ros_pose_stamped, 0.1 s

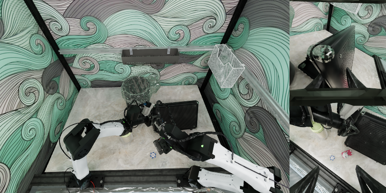R 155 -118 236, 52 35 -78, 57 -82 1, 88. L 346 -102 148, 43 -85 -30, -81 -51 29, 49. Camera -114 -41 868, 65 1 -76, -1 -100 -2
right_pose: {position: {x: 0.1553, y: -0.1180, z: 0.2362}, orientation: {x: -0.898, y: -0.285, z: -0.320, w: 0.096}}
right_gripper: {position: 0.0878}
left_pose: {position: {x: 0.3460, y: -0.1019, z: 0.1484}, orientation: {x: 0.742, y: -0.311, z: 0.451, w: 0.386}}
left_gripper: {position: 0.0488}

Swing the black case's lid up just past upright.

right_gripper: {position: 0.0883}
left_pose: {position: {x: 0.3344, y: -0.1019, z: 0.1700}, orientation: {x: 0.699, y: -0.364, z: 0.500, w: 0.360}}
left_gripper: {position: 0.0437}
